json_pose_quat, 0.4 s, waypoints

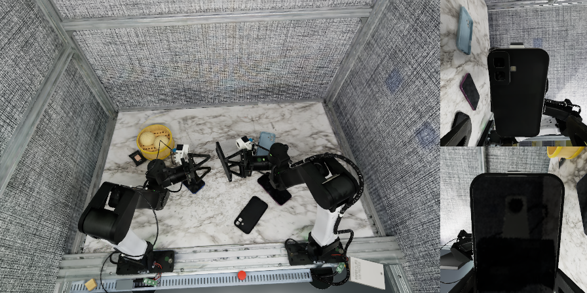R 292 -7 176, 1 100 1, 5 1 -100, 74. L 300 68 178, 34 -94 -1, -4 -3 100, 94. Camera -117 21 921, 55 -1 -83, -5 -100 -3
{"right": {"position": [0.292, -0.007, 0.176], "rotation": [0.710, -0.704, -0.015, -0.019], "gripper": 0.074}, "left": {"position": [0.300, 0.068, 0.178], "rotation": [0.689, 0.703, 0.106, 0.140], "gripper": 0.094}}

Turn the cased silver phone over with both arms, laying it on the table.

{"right": {"position": [0.292, -0.007, 0.175], "rotation": [0.709, -0.704, -0.014, -0.018], "gripper": 0.060}, "left": {"position": [0.312, 0.034, 0.178], "rotation": [0.693, 0.703, 0.087, 0.133]}}
